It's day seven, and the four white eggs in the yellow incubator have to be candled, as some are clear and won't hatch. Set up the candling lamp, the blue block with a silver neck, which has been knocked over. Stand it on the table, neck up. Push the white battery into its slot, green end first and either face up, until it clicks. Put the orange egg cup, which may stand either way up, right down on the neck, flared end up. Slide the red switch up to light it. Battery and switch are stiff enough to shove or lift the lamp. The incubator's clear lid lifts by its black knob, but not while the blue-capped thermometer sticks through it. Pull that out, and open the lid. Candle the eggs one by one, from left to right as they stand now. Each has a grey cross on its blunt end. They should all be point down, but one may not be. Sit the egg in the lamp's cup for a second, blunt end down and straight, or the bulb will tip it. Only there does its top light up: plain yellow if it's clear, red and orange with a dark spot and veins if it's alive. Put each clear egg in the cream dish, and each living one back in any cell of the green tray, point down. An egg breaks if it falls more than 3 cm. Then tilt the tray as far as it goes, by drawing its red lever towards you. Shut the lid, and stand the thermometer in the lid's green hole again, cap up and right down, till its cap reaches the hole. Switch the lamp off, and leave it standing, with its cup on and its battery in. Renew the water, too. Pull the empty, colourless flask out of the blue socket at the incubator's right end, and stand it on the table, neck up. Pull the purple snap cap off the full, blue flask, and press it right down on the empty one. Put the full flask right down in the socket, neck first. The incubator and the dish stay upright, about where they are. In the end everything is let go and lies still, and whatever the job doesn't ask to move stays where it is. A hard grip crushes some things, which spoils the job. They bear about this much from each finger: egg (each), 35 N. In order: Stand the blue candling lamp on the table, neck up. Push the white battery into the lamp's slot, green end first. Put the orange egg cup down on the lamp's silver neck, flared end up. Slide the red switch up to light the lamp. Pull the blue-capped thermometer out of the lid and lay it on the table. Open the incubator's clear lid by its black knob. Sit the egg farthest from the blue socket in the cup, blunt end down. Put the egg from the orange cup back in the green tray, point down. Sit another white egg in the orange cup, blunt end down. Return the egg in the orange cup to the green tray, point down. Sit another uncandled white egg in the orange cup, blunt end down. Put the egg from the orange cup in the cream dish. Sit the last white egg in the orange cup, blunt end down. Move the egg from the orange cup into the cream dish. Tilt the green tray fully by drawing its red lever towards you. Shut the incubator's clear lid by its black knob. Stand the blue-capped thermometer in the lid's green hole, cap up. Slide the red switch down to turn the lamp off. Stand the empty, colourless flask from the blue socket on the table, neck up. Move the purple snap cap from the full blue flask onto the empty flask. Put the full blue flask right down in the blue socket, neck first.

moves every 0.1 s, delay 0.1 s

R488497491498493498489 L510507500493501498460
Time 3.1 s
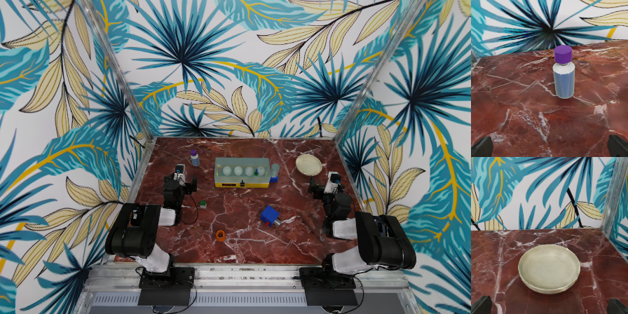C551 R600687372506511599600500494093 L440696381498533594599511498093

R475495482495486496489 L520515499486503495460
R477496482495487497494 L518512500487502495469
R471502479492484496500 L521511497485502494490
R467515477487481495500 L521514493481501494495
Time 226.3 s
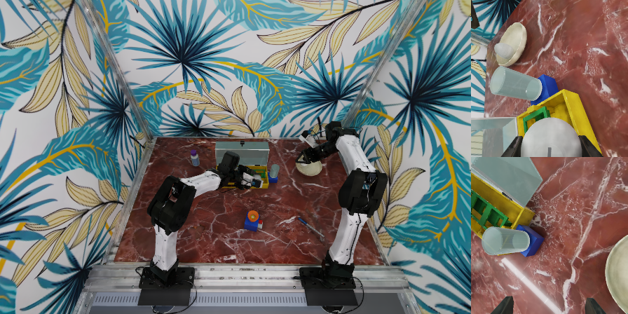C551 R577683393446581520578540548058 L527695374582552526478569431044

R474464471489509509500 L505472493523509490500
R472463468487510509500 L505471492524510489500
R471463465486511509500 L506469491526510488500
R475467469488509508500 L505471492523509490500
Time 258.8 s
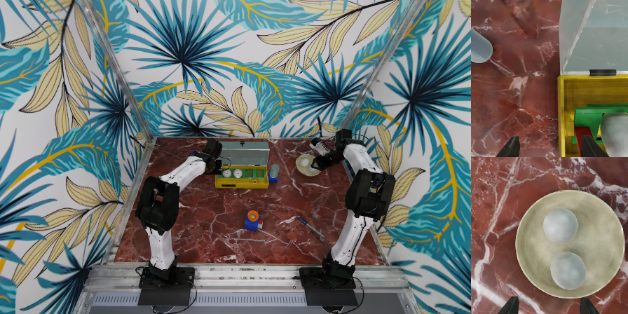C551 R602695398476591535584501555048 L473699390501590543600499500048

R489485448488495489494 L509465525508499501500
R487489445486495489494 L517456530512498500500
R487492444487494488494 L521451532515497500500
R488495445487495488494 L522450532516495500500
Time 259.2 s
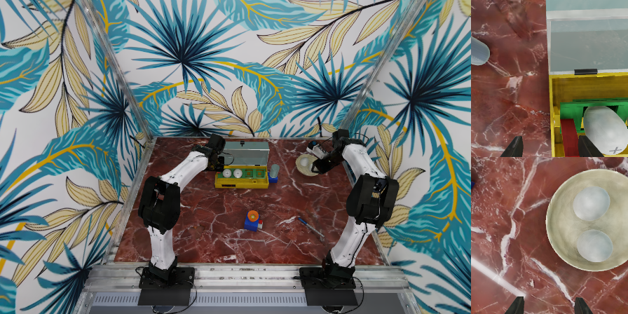C551 R597693385482595524580501560039 L478691391501590543600500496045

R494496456490496490495 L515461530515494500500
R494498458491496490500 L515462531516493500500
R493501457491496490500 L517462533516492500500
R489504450489495489500 L524455536519492500500
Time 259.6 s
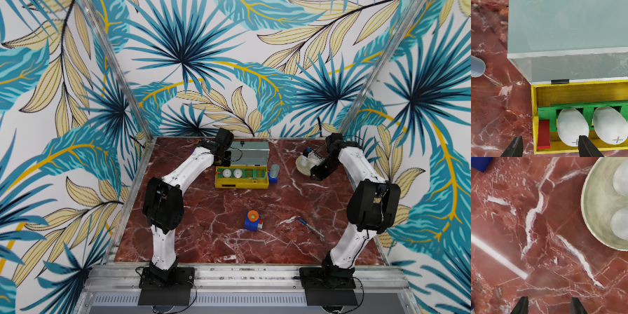C551 R593694374488598513577501564034 L485683393500588547600502496045

R491500460492497491500 L520460534518493499500
R493502461492497490500 L521464534519493498500
R493505460492498490500 L524468536520493498500
R490510454491497489500 L532467541523493498500
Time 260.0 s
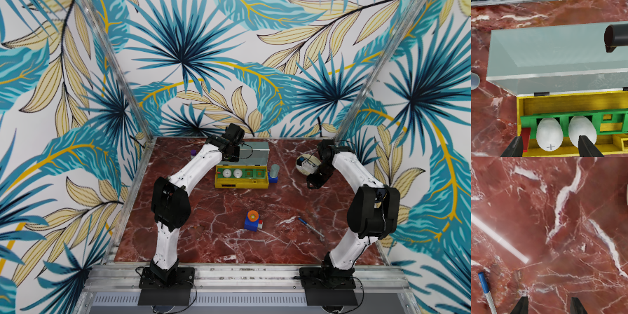C551 R588696364495600505573501569034 L493676396500584554600503496045

R493506463493498491500 L525471537521493497500
R495506464494499490500 L527478538523494496500
R494508464494499490500 L528485542525494494500
R492511460493498489500 L532488547527494493500
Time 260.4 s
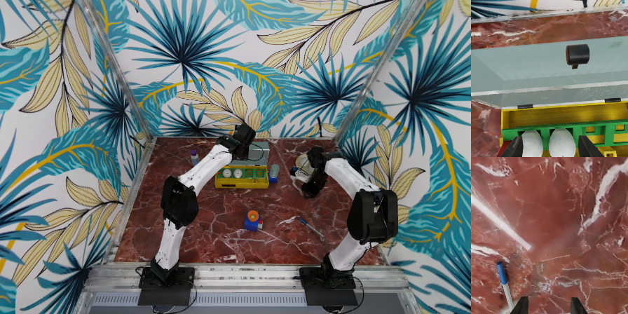C551 R583700354501600497569502573034 L503675399500579561600505494045

R494508468495499491500 L526490544524494494500
R498507473497500492500 L518487537521494494500
R500505477498500492500 L508480532518494494500
R499505477498500493500 L502475530517494494500
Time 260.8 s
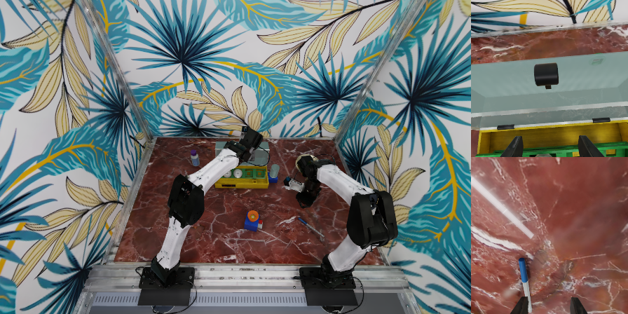C551 R579705346507599490566503575034 L510679403501574567600504494045

R499504480499500494500 L500475528515494494500
R501503483499501494500 L500477527514494494500
R502501485500501494500 L499478526514494495500
R502500487500500495500 L502479523513495495500
